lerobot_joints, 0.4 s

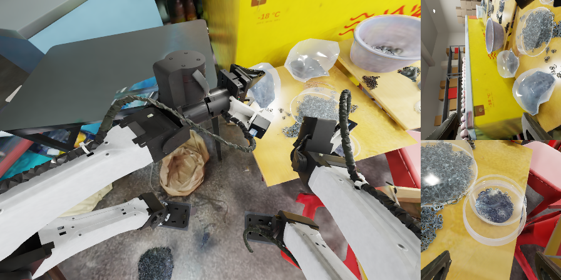R joints -8 67 26 -11 37 26, 252 -338 87, 40 -67 -63, -77 -62 16, 93. L joints -37 71 53 5 15 93, 308 -83 301, 60 -77 -21, -14 16 -98, 69. Camera 44 -36 548, 43 15 -89, 12 -99 -11
{"right_j1.pos": -8.1, "right_j2.pos": 66.7, "right_j3.pos": 25.9, "right_j4.pos": -11.1, "right_j5.pos": 37.3, "right_j6.pos": 25.6, "right_grip.pos": 100, "left_j1.pos": -36.9, "left_j2.pos": 71.0, "left_j3.pos": 52.9, "left_j4.pos": 5.3, "left_j5.pos": 14.9, "left_j6.pos": 92.7, "left_grip.pos": 74}

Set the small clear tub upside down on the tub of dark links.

{"right_j1.pos": -8.1, "right_j2.pos": 68.9, "right_j3.pos": 22.7, "right_j4.pos": -2.8, "right_j5.pos": 40.6, "right_j6.pos": 26.5, "right_grip.pos": 100, "left_j1.pos": -36.9, "left_j2.pos": 71.0, "left_j3.pos": 52.9, "left_j4.pos": 5.3, "left_j5.pos": 14.9, "left_j6.pos": 92.8, "left_grip.pos": 74}
